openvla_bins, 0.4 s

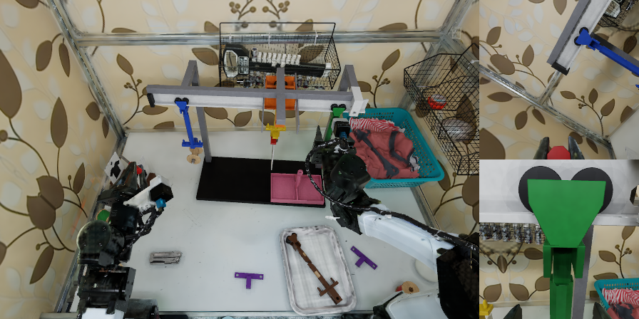R 244 -79 770, 7 -85 53, 100 3 -8, 54. L -232 20 633, 4 -89 46, 51 41 75, 14. Camera 881, -2 -62 -78

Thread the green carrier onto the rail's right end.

127 145 117 127 129 127 148 196 90 115 144 160 167 0
